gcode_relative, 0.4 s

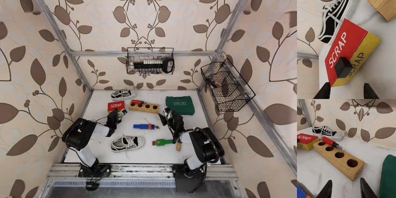R 370 -147 137, 83 52 -20, 53 -85 0, 43. L 412 235 65, 88 15 -45, -32 -53 -79, 47. Camera -123 -57 912, 63 1 -77, 1 -100 -1

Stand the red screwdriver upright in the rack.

T1 G91 G1 X0.0 Y0.0 Z0.0 A0.0 B0.0 C0.0 S42.7
T2 G91 G1 X19.5 Y-41.5 Z13.7 A6.6 B7.1 C-5.6 S48.0
